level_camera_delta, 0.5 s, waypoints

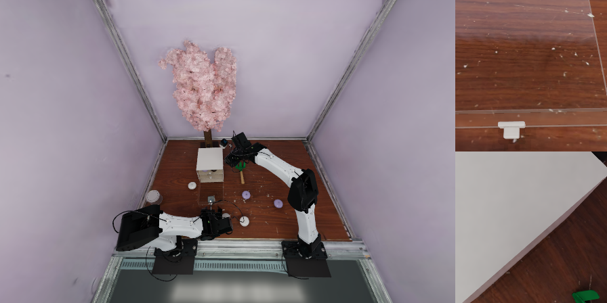R 6 696 532, -45 79 42, 63 -6 77, 54. L -89 830 292, -4 63 78, 100 3 3, 55. Camera 876, -1 77 64, 100 1 0

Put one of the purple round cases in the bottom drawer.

R589467477494485484499 L548465502481508504501
